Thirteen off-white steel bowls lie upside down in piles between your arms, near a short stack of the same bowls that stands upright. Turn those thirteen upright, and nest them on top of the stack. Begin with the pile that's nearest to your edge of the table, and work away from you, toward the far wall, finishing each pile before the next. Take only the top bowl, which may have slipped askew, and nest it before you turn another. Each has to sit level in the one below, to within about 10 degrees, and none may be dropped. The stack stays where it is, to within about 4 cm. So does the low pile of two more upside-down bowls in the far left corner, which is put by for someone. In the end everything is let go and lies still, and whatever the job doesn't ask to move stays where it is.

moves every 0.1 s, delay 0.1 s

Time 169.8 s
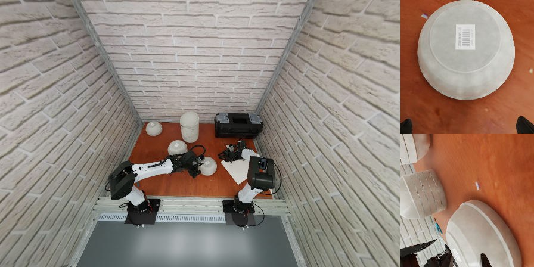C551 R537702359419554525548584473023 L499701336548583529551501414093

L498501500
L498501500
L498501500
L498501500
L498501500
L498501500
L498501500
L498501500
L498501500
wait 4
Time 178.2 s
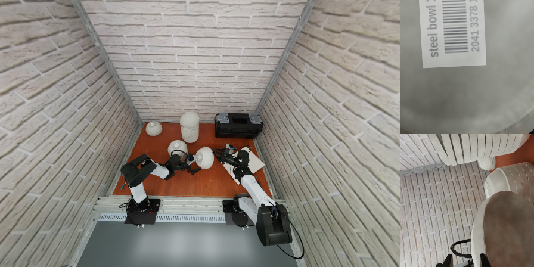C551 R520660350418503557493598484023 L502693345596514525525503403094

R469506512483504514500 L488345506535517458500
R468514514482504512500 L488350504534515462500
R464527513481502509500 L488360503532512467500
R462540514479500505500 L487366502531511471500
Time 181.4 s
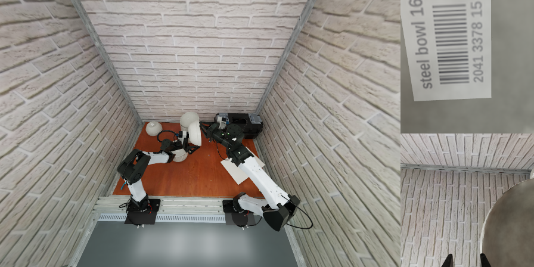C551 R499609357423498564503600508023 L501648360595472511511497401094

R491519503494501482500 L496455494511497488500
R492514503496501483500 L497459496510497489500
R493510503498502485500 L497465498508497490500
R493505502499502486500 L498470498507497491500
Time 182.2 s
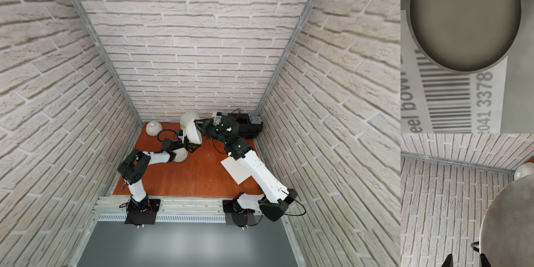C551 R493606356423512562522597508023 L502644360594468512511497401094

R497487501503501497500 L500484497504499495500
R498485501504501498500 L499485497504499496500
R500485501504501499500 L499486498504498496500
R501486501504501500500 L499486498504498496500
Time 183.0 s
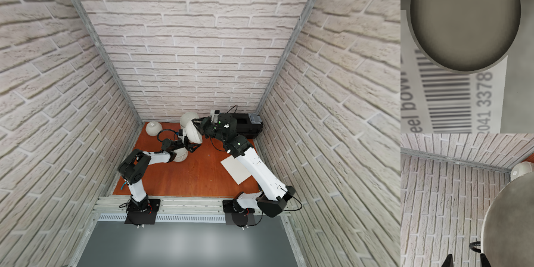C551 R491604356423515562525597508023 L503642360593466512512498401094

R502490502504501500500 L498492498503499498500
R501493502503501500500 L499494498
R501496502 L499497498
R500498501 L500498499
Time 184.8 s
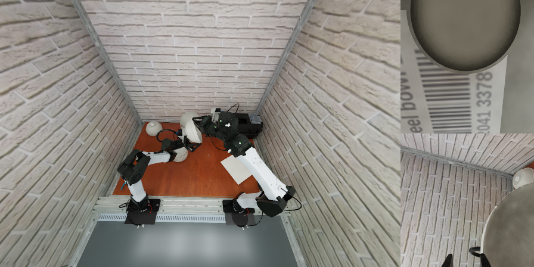C551 R492602356423513563528595514023 L503640359593464512513499401094

R494516507498501493500
R489514510497501495500
R487513512497501496500 L498499499
R488515510496501496500 L498499499
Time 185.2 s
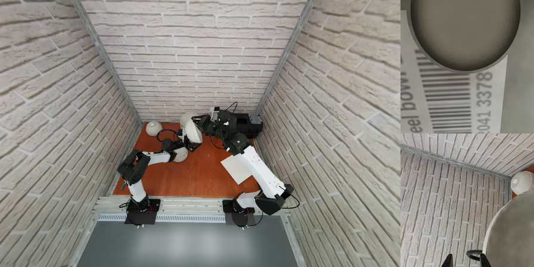C551 R490602359424513563530594516023 L503640360593464513513499401094

R488518507495500496500 L498499499
R492519506495500496500 L499499498
R494520504495500496500 L499499498
R496521503495500496500 L499499498
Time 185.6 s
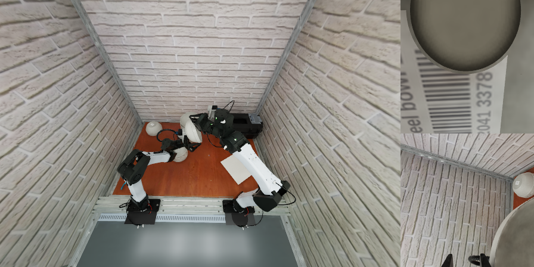C551 R488601360424513563530594516023 L502640360592464513513499401094

R496521503495500496500 L500499498
R496521503494500496500 L500499498
R496521504494500495500 L500500498
R497521504494500495500
R497520503495500496500 L500500498
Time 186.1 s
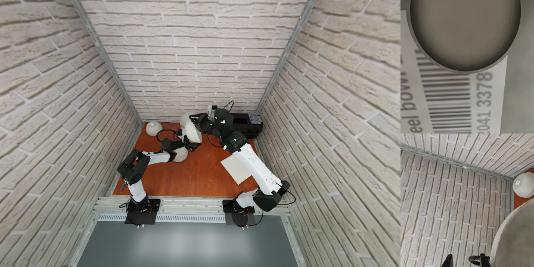C551 R488601360424513563530594516023 L502641360592464513514499401094

R498519502495500496500 L501498498
R498518502495500496500 L501497498
R498518502495500496500 L501497498
R498509501497500497505 L501497498
R499500499498500498505 L501497498
R499499498497500498500 L501497498
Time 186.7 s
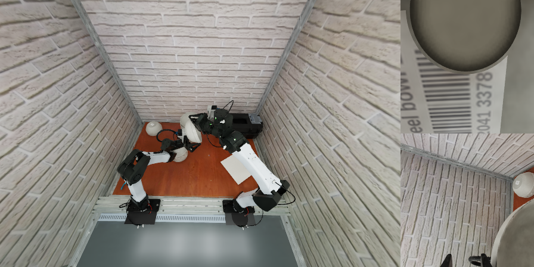C551 R487601360424513563530594516027 L502641360593464513513499401094

R500499498497499498500 L501498498
R506497498497498498500 L501498499
R511496497497497498500
R518492497498497498500
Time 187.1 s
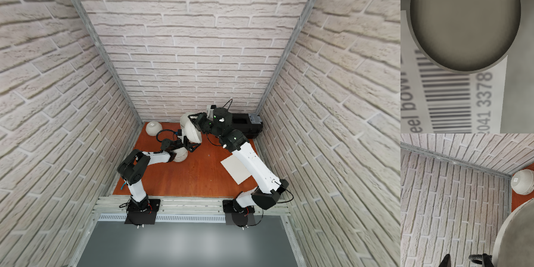C551 R487601359422517561531594514027 L502640359593464512513500401094

R525488498
R527492500 L499499503
R525498500503501500500 L498499504
R518506502502502500500 L498499504
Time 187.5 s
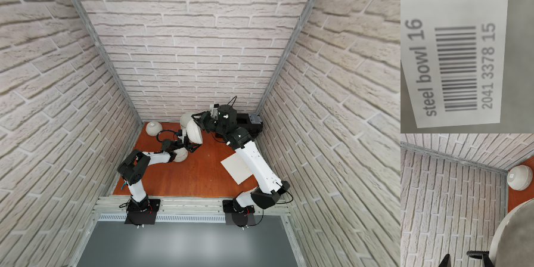C551 R492601360422519559532594512027 L503641358593464511511500401094

R514514506501504499500 L498498504
R509513506500503499500 L498497504
R507512506499502498500 L497497504
R506512504498502497500 L497496504
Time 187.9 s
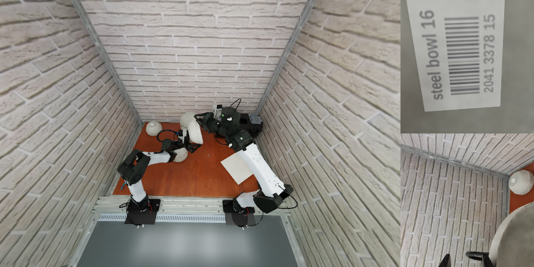C551 R494601360422515561530594515027 L503641359593466511511499401094

R506511504497502497500 L497495503
R506511503497502497500 L498495501
R506512503497502497500 L499495501
R506512503497502497500 L499496501
R505511503497502497500 L499496501
R505512502497502497500 L499496500
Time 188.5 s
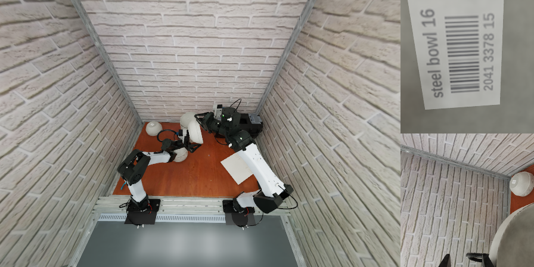C551 R495601361422514562530594516027 L503641359593465511512499401094

R505512502497502496500 L499496500
R506508500498502496500 L502500501500500499500
R508504499500502495500 L504503501499500499500
R510499497501502493500 L510507502498499499500
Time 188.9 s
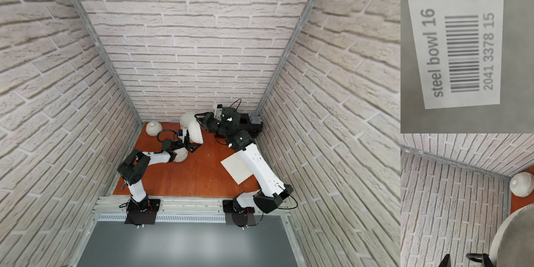C551 R495601361423514562530594516027 L503641359593465512512499401094

R512494494503502492500 L515511502497499499500
R514488492505502492500 L522515502496500499500
R514485491506502492500 L526521502494501501500
R514481490508502493500 L529528502492501503500
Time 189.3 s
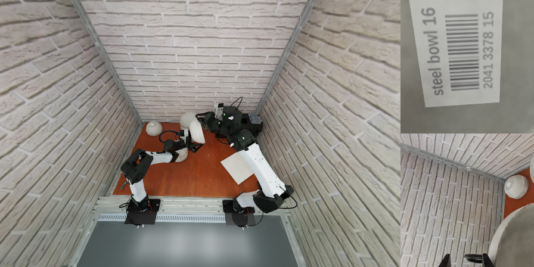C551 R497600360424519563537591518027 L508640359591460512512500401094

R514475488509501494500 L531534501491501504500
R514469487511501496500 L532539501491502506500
R514462487512501498500 L533544501491502508500
R512457487512500501500 L530546502491503510500
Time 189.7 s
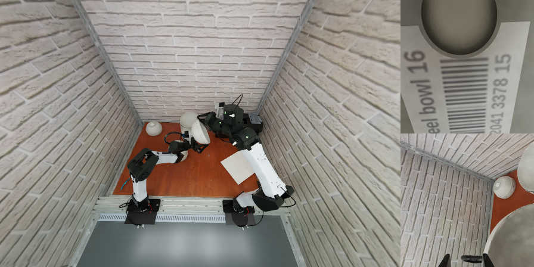C551 R499601358427526563547587518027 L514639357588454511513500401094

R511453487512499503500 L527548502491503512500
R512452488511499504500 L522548503491503513500
R512452489511499505500 L518547503492502513500
R513453490511499506500 L516547504492502514500
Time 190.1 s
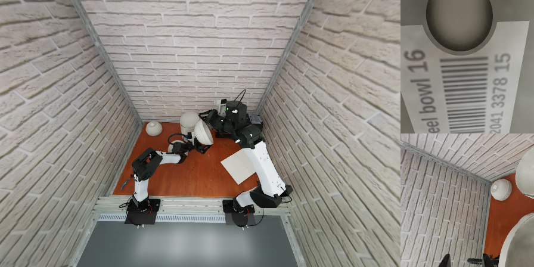C551 R501595358428526565549585520027 L518639357587453511514502401094

R513454490512499507500 L515548504491503514500
R510458489511498507500 L515548503490503514500
R506462488511498507500 L515548503489504514500
R504464487511497507500 L515548504489504514500
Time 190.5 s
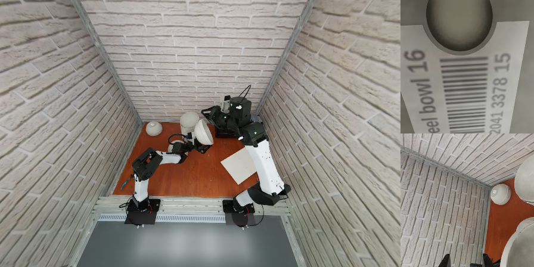C551 R504592359429526566549585520027 L518639357587452511515504401094

R503466487511497507500 L515546503489504514500
R503465487511497507500 L512540502490504513500
R503465487511497506500 L509531502491503511500
R504466488511498506500 L507523502492502508500
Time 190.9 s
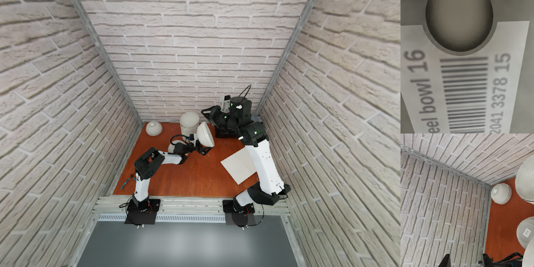C551 R504591358428525565548585521027 L520647357591459511512501401094

R504470490510499506500 L505516503494501506500
R503480494507500504500 L503511503496500504500
R502489497504500502500 L502506502497500502500
R500497500 L500502502
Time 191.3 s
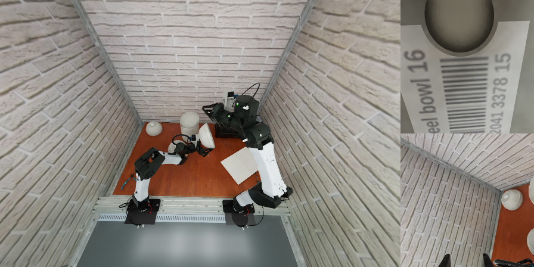C551 R505583355427515566544585529027 L522651357593464512511496401094

R499501502
R499502502
R499502502 L499498500
R499503502 L499498500
R499503502 L499498500
R499503502 L499498500
R499503502 L499498500
R500503502 L499498500
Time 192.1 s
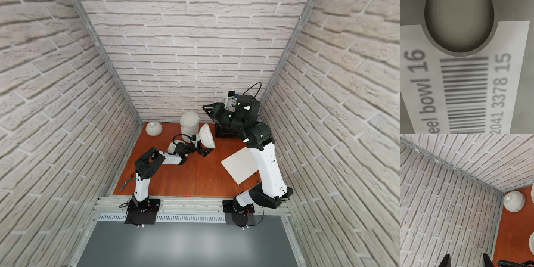C551 R505583356427515566544585530027 L522652358593465512511496401094

R500503501 L499498500
L499498500
L499498500
hold
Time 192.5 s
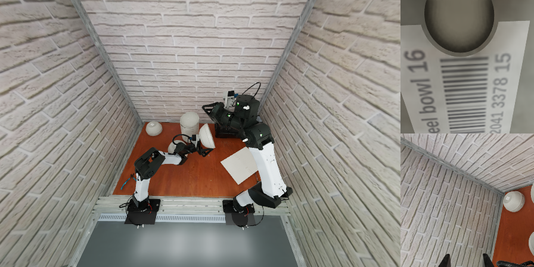C551 R505583356427515566544585529027 L522651357593465512511496401094

hold
hold
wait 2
R510504497499497502500
R519507495499494504500
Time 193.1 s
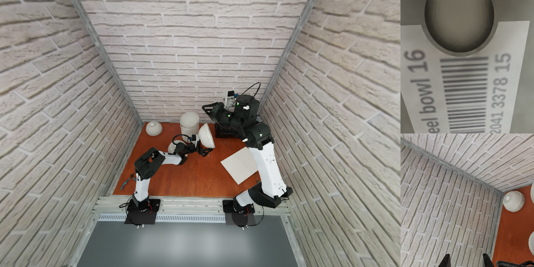C551 R505584356427516566544585529027 L522651358593464512511496401094

R531524500493496507500
R535534502488497511500
R523546505485500512500
R510552510484501511500
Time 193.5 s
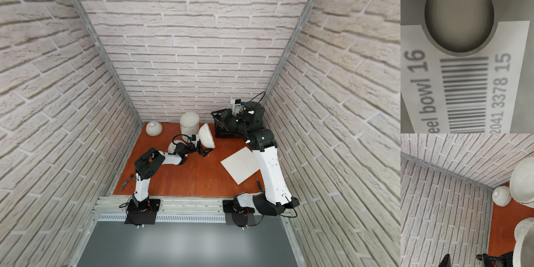C551 R519600360430522567541590513027 L522651358593464512511496401094

R493545505488499508500
R487535502492498505500
R490512498498499504500
R493495495502499504500
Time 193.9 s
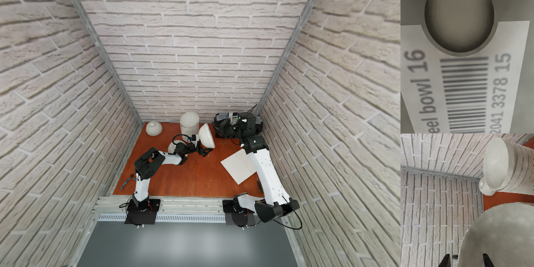C551 R517618362428531562538592498027 L522651358593464512511496401094

R498485496505500504500
R499486497504500503500
R499491498502500503500
R499494499
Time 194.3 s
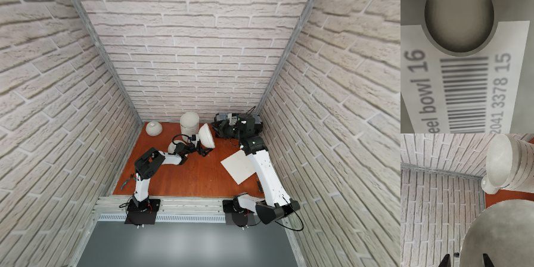C551 R517616361427528563537593501027 L522651358593464512511496401094

R499495499
R499496499
R499498498
hold
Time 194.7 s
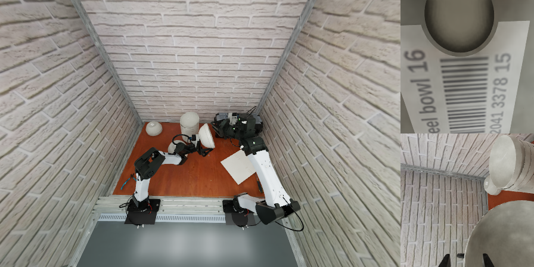C551 R517615361427526564535594502027 L522651358593464512511496401094

hold
hold
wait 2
R496501502501501500500
R491501503501503500500
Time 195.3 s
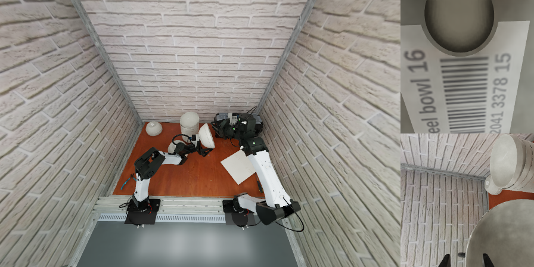C551 R516615361427526563535594502027 L522651358593464512511496401094

R486502503501503500500
R485503503501503500500
R487505504501503500500
R488506505
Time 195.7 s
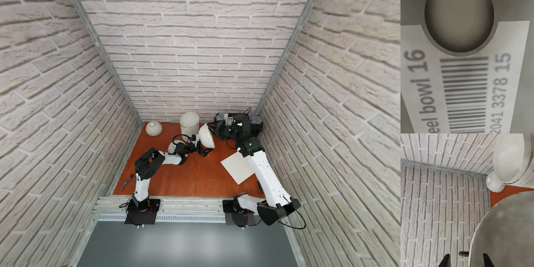C551 R510616360426525562535594503027 L522651358593464512511496401094

R491505504500502500500
R494503504
R498503504
R499503504
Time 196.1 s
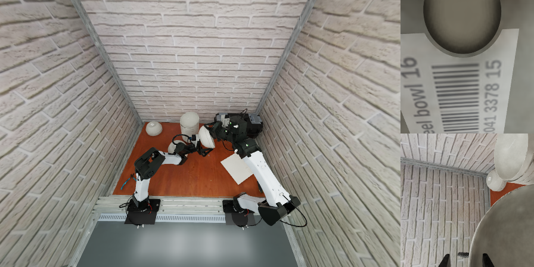C551 R507617359426525563535594503027 L522651358593464512511496401094

R500502504
R501501504
R501501504
R501501504
R500501503
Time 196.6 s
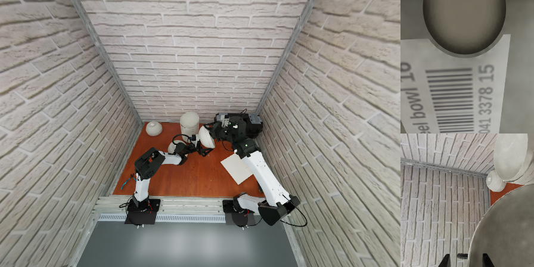C551 R507617360426525563535594503027 L522651358593464512511496401094

R500501503
R500502502
R499501502
R499501501
